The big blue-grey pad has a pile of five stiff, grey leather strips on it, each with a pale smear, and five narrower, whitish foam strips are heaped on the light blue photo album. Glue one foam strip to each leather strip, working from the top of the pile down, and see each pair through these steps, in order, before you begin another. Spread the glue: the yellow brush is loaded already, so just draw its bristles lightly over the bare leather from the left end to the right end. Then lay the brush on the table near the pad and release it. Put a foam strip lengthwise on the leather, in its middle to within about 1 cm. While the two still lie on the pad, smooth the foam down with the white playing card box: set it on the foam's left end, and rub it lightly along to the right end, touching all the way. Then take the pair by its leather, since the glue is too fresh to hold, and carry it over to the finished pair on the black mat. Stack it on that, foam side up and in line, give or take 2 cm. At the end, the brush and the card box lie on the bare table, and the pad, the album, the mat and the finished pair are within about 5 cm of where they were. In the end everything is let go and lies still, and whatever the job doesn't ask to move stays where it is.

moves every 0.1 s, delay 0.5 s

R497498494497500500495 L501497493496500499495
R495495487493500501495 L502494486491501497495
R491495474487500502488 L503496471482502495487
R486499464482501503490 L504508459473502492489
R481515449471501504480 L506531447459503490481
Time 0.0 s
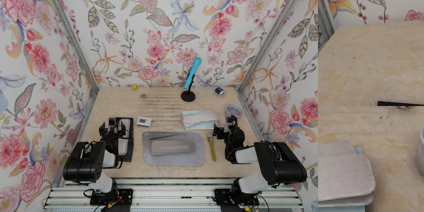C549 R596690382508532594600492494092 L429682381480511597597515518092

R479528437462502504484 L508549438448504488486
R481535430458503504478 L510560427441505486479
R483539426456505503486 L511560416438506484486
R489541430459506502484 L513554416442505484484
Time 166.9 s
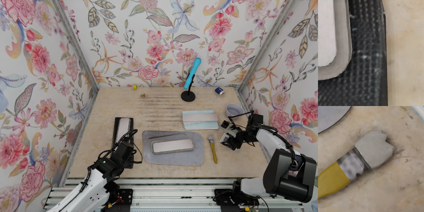C549 R585692357458585531556497583064 L458698331501584554600502495038

R428492518504497496490 L525499513515487493500
R425489520505497497490 L513504511512490495500
R423490519505496497490 L507508508509493497500
R422491517504496497490 L502508507507496498500
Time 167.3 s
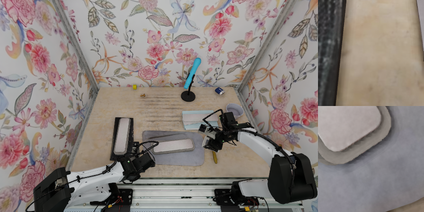C549 R559695352460590517541500591064 L468706329489581557599509506038

R422491515503495497490 L499509505506497500500
R426492511502494497490 L495507503505498502500
R430493509501494496490 L493507500503499503500
R444499506501495496490 L491507498501500504500
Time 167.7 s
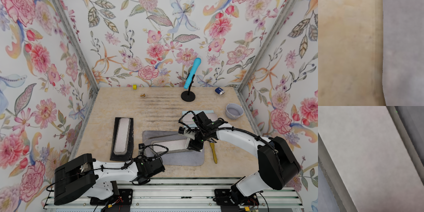C549 R534696353465593512530499595064 L475709332489577563599502515038

R455506505500496496490 L490506497500500504500
R476514503500498497490 L489506496499500505500
R489519504 L489506496499500505500
R497516505 L489506496499500505500
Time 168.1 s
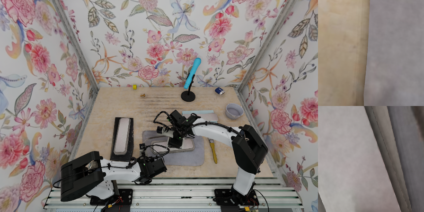C549 R508696356467594510519497598064 L478710334490574566598497518038

R496512507503501501490 L491506496499500505500
R496507507503501501490 L491506496498500505500
R496505507503501501490 L491506496498500505500
R497505508503502501490 L491506496498500504500
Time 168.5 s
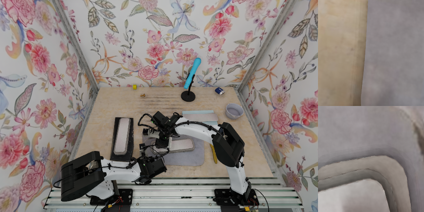C549 R496701356470595506514498599064 L478710334491573567598496518038

R497505509503502501490 L491506496498500504500
R497505509503502501490 L491506496498500504500
R497505509503502501490 L491506496497500505500
R497504508 L491506496497500505500
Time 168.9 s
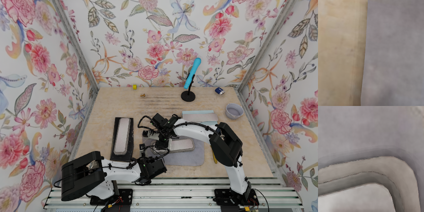C549 R496703355471595506514498599064 L478710334491573568598496518038

R498504506 L491506496497500505500
R499504504 L491506496497500504500
R500504502 L491505496497500504500
R501504502 L491506495497500504500
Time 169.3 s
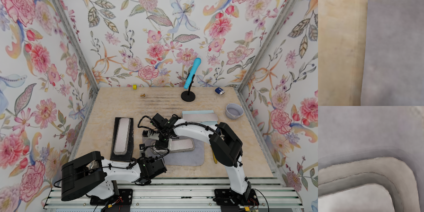C549 R496703356470595507514498599064 L478710334491573568598496518038

R502504502 L491506495497500504500
R502504502 L491505495497500504500
R506504502 L491505495497500504500
R510504502 L492505495497500504500
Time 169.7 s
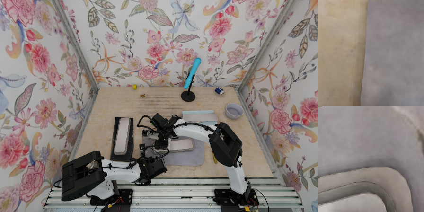C549 R495703357468595508515497599064 L478710334491573568598496518038

R520503502 L492505495497500504500
R529502502 L492505495497500504500
R540501502500500497490 L492505496497501504500
R551500504500500495490 L492505496497501504500
R561500503499499492490 L492505495498501504500
R564500501498499491490 L492505495498501504500
R562500497498498491490 L492505495497501504500
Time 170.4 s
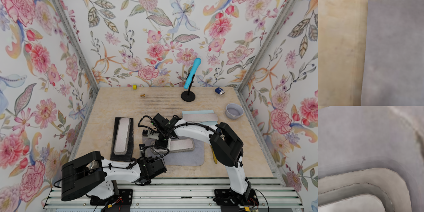C549 R495703357464593509515497599064 L478710334491573568598495518038

R560500493498497492490 L492505496497500504500
R559500491497496492490 L492505496497501504500
R559501490497496492490 L492505495497501504500
R558501490496496492490 L492505495497501504500
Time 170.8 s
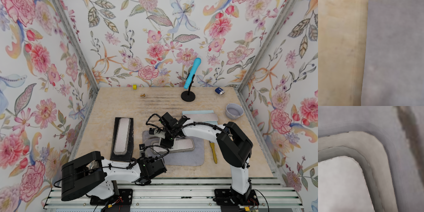C549 R506703360462592511518495598064 L478710334491572568598495518038

R558501489496496492490 L492505495497501505500
R558501488496496492490 L492505495497501504500
R558501487496496492490 L492505495497501504500
R556501486495496492490 L492505495497501504500
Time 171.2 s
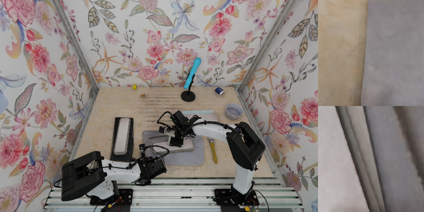C549 R519703362463592513519494598064 L478710334491572568598495518038

R551501484495495493490 L492505495497501504500
R544501483494495493490 L492505495497501505500
R538501481494495493490 L492505495497501505500
R534501481494496493490 L492505495497501504500
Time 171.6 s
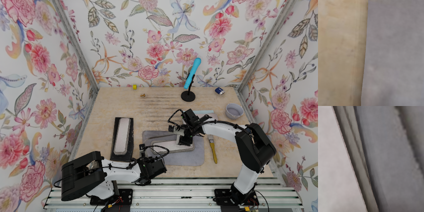C549 R532703363463592514519493598064 L478710334491572568598495518038

R531501480494496493490 L492505496497501504500
R530501480494497493490 L492505496497501504500
R528501480494497493490 L492505495497501504500
R527501480494497493490 L492505495497501504500
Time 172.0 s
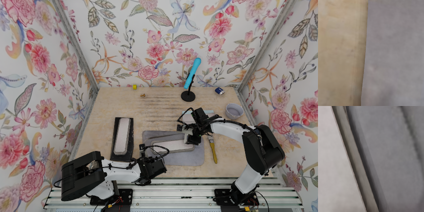C549 R542703365463592514519492598064 L478710334491572568598495518038

R527501480494497493490 L492505495497501505500
R527501480493498493490 L492505495497501504500
R525501480493498493490 L492505495497501504500
R521501480493498493490 L492505495497501505500
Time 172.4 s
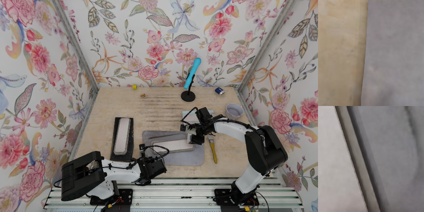C549 R546703365463592514518492598064 L478710334491572568598495518038

R519501480494498493490 L492505495497501505500
R518501480494498493490 L492505495497501504500
R518501480494498493490 L492505496497500504500
R500500500500500500490 L492505496497501504500
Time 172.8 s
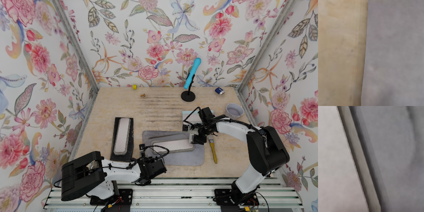C549 R548703365463592514517492598064 L478710334491572568598495518038

R500500500 L492505495497501504500
L492505495497501504500
L492505495497501505500
L492505495497501505500
